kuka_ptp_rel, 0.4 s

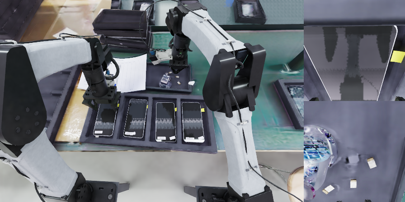R joints 18 146 140 -80 0 -70, 479 -72 61, 5 1 -100, 100 -4 5, 24. L joints -5 111 77 -71 0 -3, 287 204 51, -27 2 -96, -3 -100 -1, 75. Camera 50 2 551, 48 4 -88, 4 -100 -3

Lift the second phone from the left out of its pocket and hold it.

R: GRIP(24.0)
L: PTP_REL {A1 -7.41, A2 -6.98, A3 -6.78, A4 1.57, A5 2.09, A6 -5.96}
L: GRIP(73.8)
